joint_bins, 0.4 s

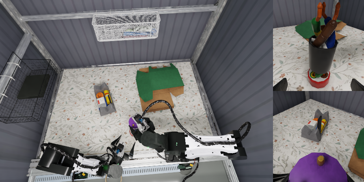R joints 83 54 48 -27 40 22, 144 -38 249, 72 55 -42, 61 -79 2, 64. L joints -105 89 16 49 -73 -23, 89 16 108, 86 -50 -12, -50 -86 0, 88. Camera -87 -37 962, 51 -2 -86, -7 -100 -1

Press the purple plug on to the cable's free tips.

127 128 128 128 127 128 61 128 128 128 128 128 128 242
